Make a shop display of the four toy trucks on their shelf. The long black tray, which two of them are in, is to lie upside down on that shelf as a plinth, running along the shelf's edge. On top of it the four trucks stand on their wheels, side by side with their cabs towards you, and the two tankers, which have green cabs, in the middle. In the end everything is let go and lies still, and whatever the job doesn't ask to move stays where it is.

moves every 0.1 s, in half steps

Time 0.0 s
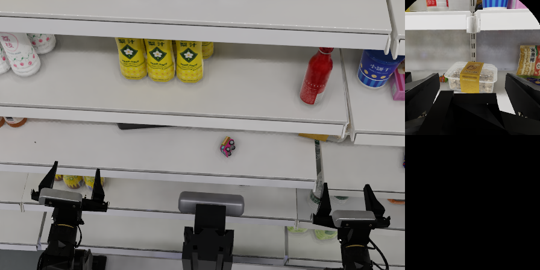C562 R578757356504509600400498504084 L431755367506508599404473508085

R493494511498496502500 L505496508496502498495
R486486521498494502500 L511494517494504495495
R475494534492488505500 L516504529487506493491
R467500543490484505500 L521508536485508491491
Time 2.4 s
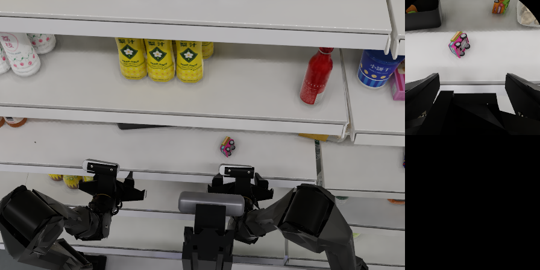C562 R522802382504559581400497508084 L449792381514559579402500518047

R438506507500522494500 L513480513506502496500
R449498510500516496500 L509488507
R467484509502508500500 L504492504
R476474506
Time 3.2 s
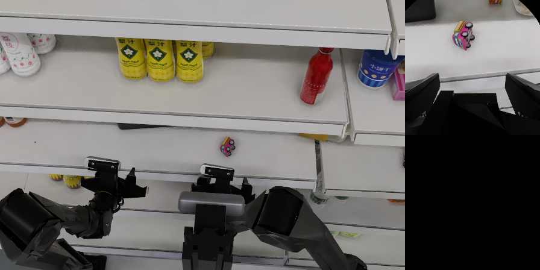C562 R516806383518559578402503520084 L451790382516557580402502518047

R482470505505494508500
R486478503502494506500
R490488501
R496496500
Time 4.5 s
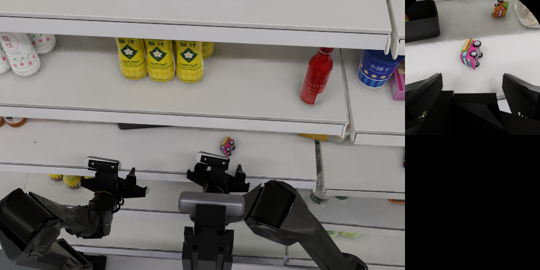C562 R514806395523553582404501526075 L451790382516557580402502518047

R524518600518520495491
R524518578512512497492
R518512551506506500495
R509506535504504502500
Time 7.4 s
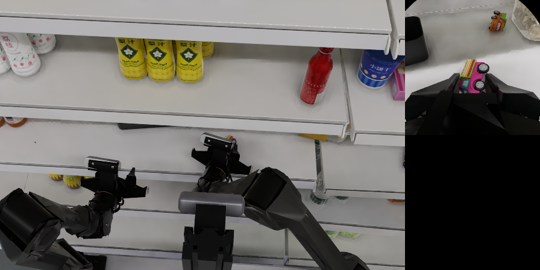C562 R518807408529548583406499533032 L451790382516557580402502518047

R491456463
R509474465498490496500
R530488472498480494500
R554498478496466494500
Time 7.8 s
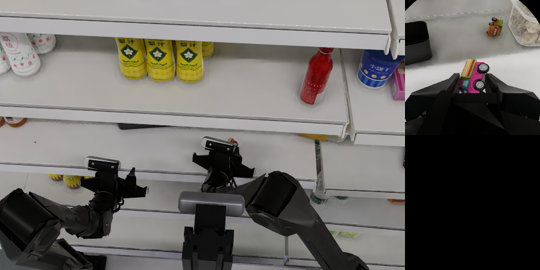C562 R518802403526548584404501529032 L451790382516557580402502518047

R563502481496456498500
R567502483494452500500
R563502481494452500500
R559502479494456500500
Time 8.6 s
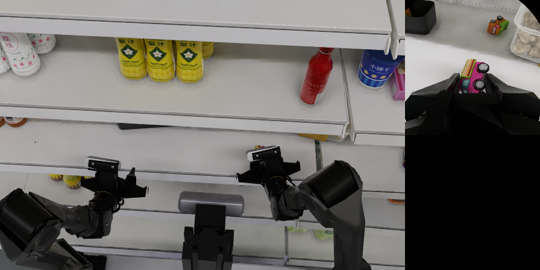C562 R539802396483555582402503479032 L451790382516557580402502518047

R528516494496484500500
R518512499498492502500
R512506501
R508504503
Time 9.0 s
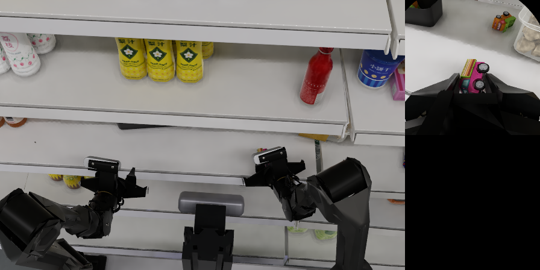C562 R540803395476556579404502470032 L451790382516557580402502518047

R510504503500506500500
R512504505500508500500
R512504505500508500500
R510504503500508500500
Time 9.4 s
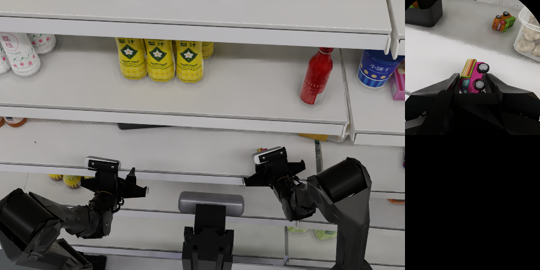C562 R540803395477556580404501471032 L451790382516557580402502518047

R508504503
R504504502
hold
hold
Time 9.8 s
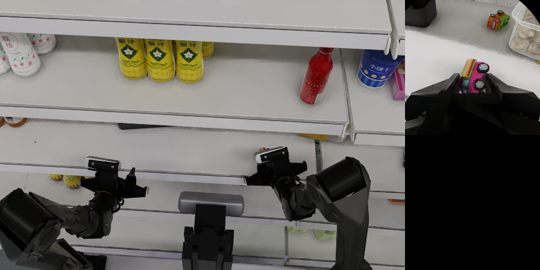C562 R542803395479556580403501474032 L451790382516557580402502518047

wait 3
R500510506
R501520512
R499528516
R498526520
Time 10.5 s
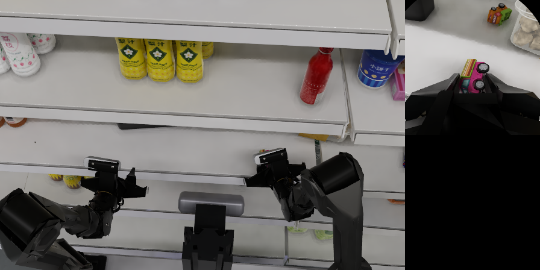C562 R542807396480557580403502474032 L451790382516557580402502518047

R498520520 L493498533502492498495
R497516518 L485494565504486496495
R497506514 L476494606505482494491
R499500510 L470496629507478491492
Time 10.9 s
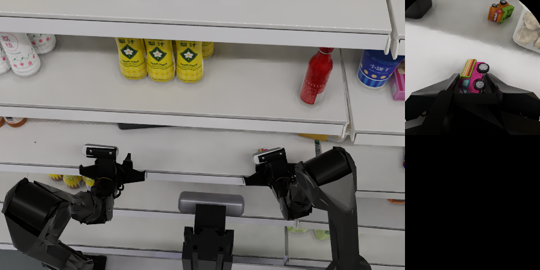C562 R542810398480556580403502474032 L448789394510555583401503510038

R500500504502500502516 L465496641507478487491
R500500504500500502516 L463492643509478485492
R505488486500500502510 L466502631509482485493
R509476467 L469512617507484487500
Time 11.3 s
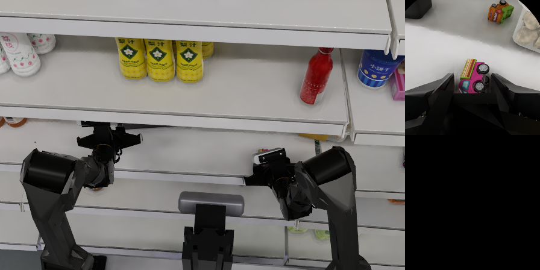C562 R542810398480556581403502474047 L442791417503552585400509498028

R512468455 L477522588505488490500
R512466451 L483522566505492494500
R507476467 L493508537504496496500
R505488482 L498490520508498495500
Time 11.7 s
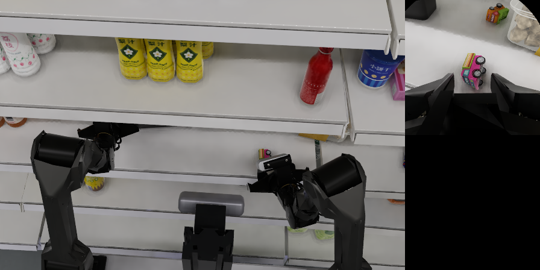C562 R544805392479556581404502474047 L439798426501553585401511495027

R504494494 L499478512508498497500
R502498496 L501476510508498497500
R504498496 L501476510508498497500
R502498494 L501476508508498497500
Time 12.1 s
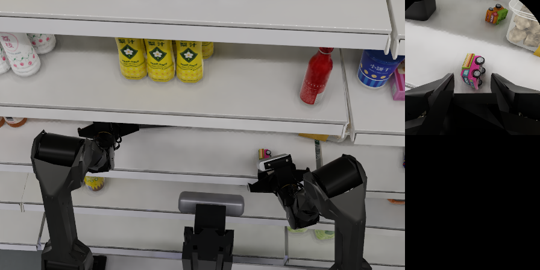C562 R544805391479555581403502474047 L439797427502553585401512495027

R502498496 L498478506508498497500
L498480506506498498500
L498484504
L500490502
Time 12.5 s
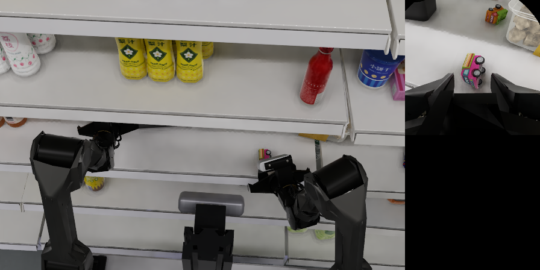C562 R544805391479555581403502474047 L439795427502551586401512495027

hold
hold
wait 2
L498512506
L499524512
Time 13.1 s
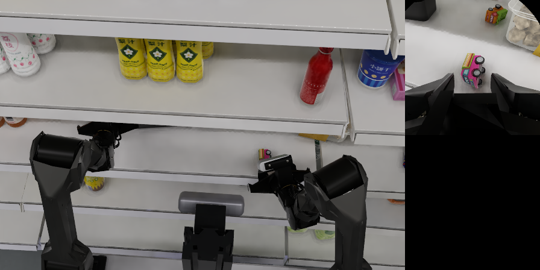C562 R544805391479555581403502474047 L439795428501550587401513494027

L498530526
L499536534
L501534540
L503532542
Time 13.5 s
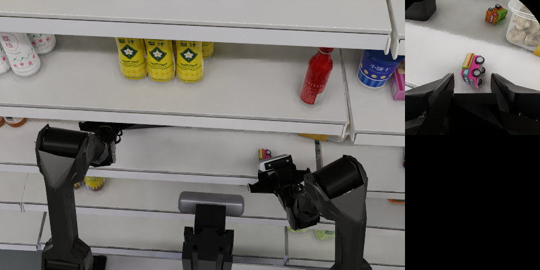C562 R544805391479555581403502474047 L439799434500550587401514493027

L503528534
L502524522
L503520510
L502516502
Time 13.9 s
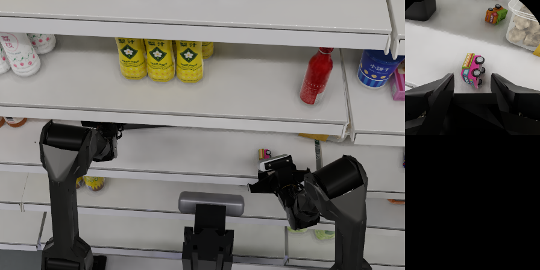C562 R544805391479555581403502474047 L439802438500549587401513493027

L502512498
L502510498
L504510498498502500473
L504510496498502500473
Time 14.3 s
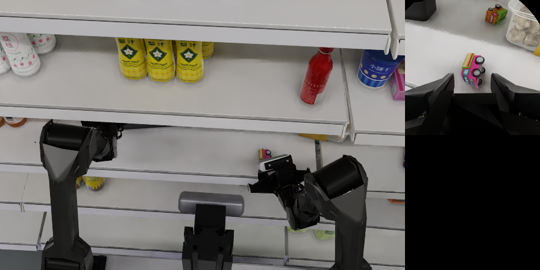C562 R544805391479555581403502474047 L439802438501549587401513493008

L504510496498502500488
L502506498
L502506498
L500506498
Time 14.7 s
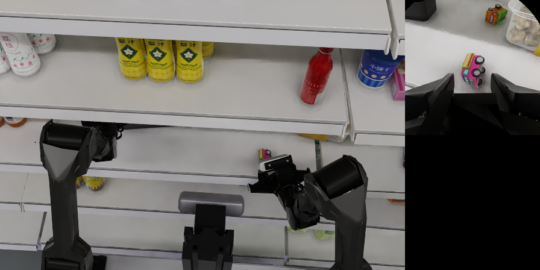C562 R544805391479555581403502474047 L439802438501549587401513494002

R504492498494494502500 L503504490498502500499
R508482495488490505500 L508502479
R507472493483484509500 L515502465498508500499
R503468492481478512500 L522504450498510500499
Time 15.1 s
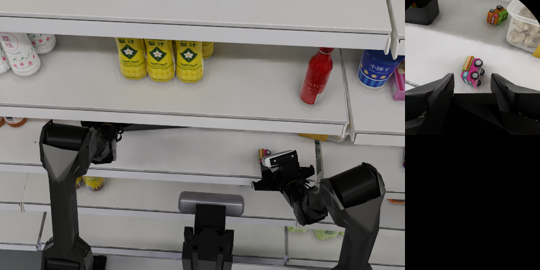C562 R545801390473559576405495470047 L439802436502549587401513495002

R494470495483474511500 L528504444498514500499
R488470503485474509500 L531502441498514500499
R483474509485476507500 L531502441496514500499
R481480512483478507500 L533504439496514500499
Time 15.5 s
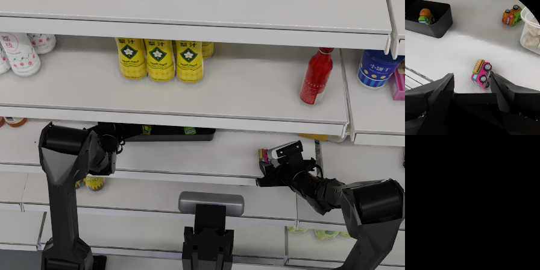C562 R543796390459563566410485458047 L443802428508549587401513502002

R477488514480482506500 L528506450496512500499
R473492516478484504500 L523506458498510500499
R462498523476492498495 L514506473498506500499
R454502530473498492495 L509506481
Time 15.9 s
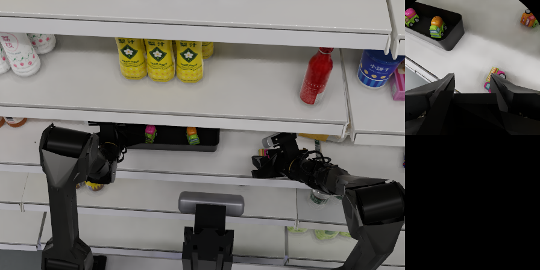C562 R537793392451568554415478452044 L446802423512549587401513506002

R437504535479510484500 L507506487496502500525
R429504540486522477500 L505506488496502500525
R435502537498532472500 L504490474494502500516
R447498536508540471500 L499470462494502502500
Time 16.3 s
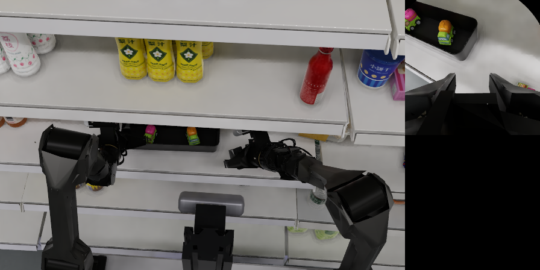C562 R522793396461576552410482460042 L446801420513551585401513507025

R465500535514540471500 L496458456488502503500
R477498534518540472500 L495456458482502503500
R487496535520534476500 L495462462478502504500
R499494540522532476500 L493470464474504504500
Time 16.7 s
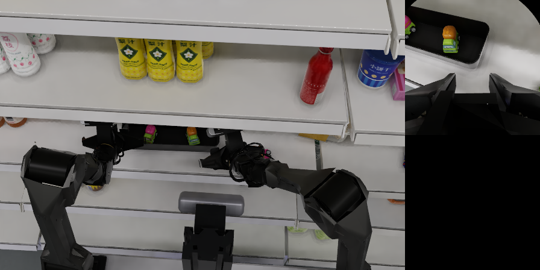C562 R512795397475577559404491472042 L447793414514558581401514507025

R513490537520524480500 L492488477480502504500
R523486534517516485500 L493498489488500503500
R528482530515512487500 L496500500
R530480530515510487500 L496500506
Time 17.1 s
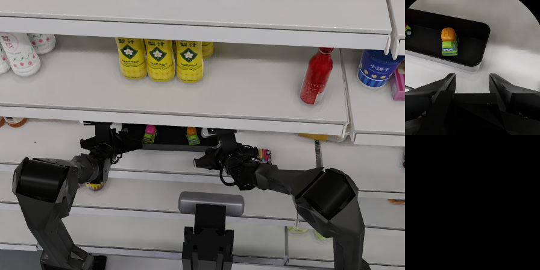C562 R510797398479577561403493476042 L446793411515563576401514507025

R530478530515510487500 L495498506
R530478530515510487500 L495498506
R528482526513508487500 L496500504
R524486520509508489500 L496502504
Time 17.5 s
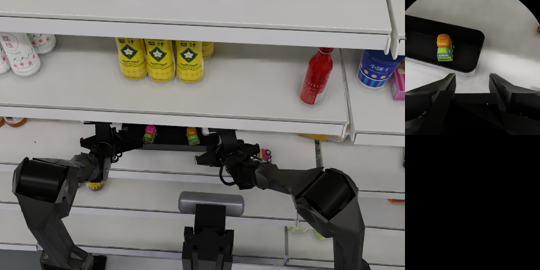C562 R512795400483575564403497478042 L446792411514563576401513507025

R519492513505506492500 L496502502
R513496507504504496500
R508500501
R504500502
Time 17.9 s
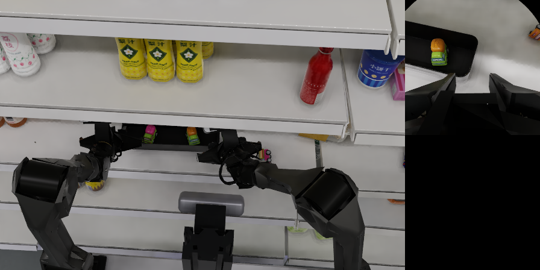C562 R513794401486574566402500479042 L446792412514563577401513507025

hold
hold
R473508516500498500500
R443514535
R419516547500494500500
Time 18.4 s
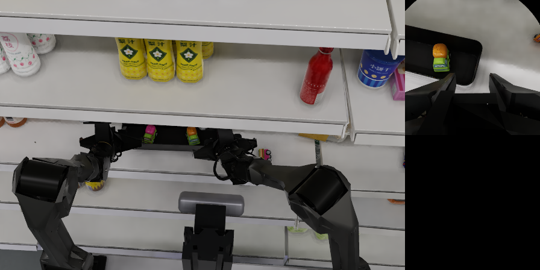C562 R511795404486573567402500480042 L446792412514563577401513507025

R412518549500492500500
R410518549500490500500
R412518551500492502500
R436524547500492502500
